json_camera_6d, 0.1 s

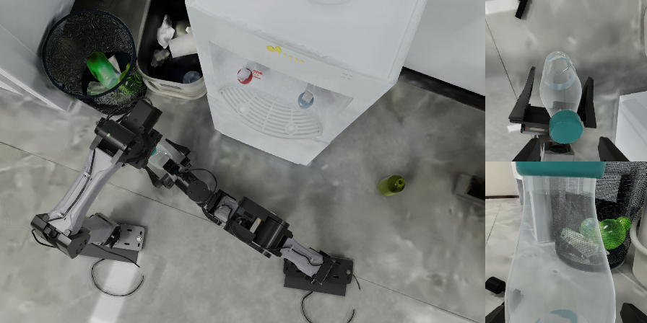R -241 -20 1362, -74 -66 11, 67 -74 9, 91. L -244 -36 1236, 6 5 100, 48 -88 1, 49. Camera 1447, 0 -14 -99
{"right": {"position": [-0.241, -0.020, 1.362], "rotation": [-0.023, -0.145, -0.989, 0.671, -0.735, 0.092], "gripper": 0.091}, "left": {"position": [-0.244, -0.036, 1.236], "rotation": [-0.875, -0.478, 0.078, 0.480, -0.877, 0.012], "gripper": 0.049}}

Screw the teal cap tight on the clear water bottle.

{"right": {"position": [-0.240, -0.021, 1.360], "rotation": [-0.018, -0.137, -0.990, 0.673, -0.735, 0.090], "gripper": 0.092}, "left": {"position": [-0.244, -0.036, 1.236], "rotation": [-0.875, -0.478, 0.078, 0.480, -0.877, 0.012], "gripper": 0.048}}
